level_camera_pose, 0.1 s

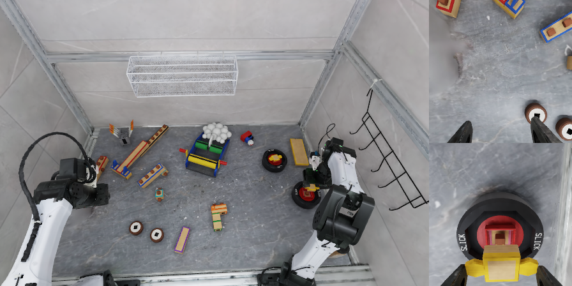R 420 813 412, 3 100 4, 100 -2 -9, 63. L -387 732 318, -7 94 35, 98 0 19, 55. Camera 912, 2 79 61, 100 -2 0
R605703353503600504600498491063 L403683330493594535598500519055

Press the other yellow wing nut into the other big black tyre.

R604704351501600501600499491022 L403684329494594533598500520056
